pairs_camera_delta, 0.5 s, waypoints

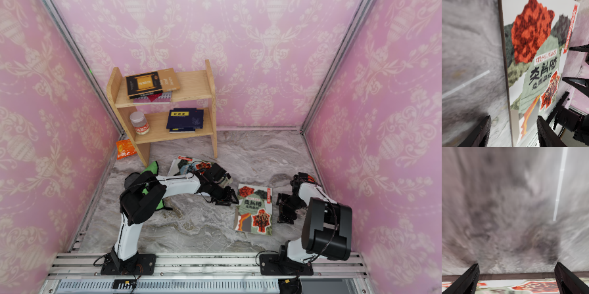R 266 301 878, -26 60 76, -16 75 -65, 78. L 55 261 893, 68 59 44, 70 -34 -63, 52. Camera 885, 0 -64 -77

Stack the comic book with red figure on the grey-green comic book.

R: position x=+6 y=-6 z=+5 rotation rx=+1.9 ry=-5.5 rz=+5.2 grip=+1 | L: position x=+3 y=+16 z=+13 rotation rx=-0.9 ry=-1.8 rz=+1.6 grip=+1
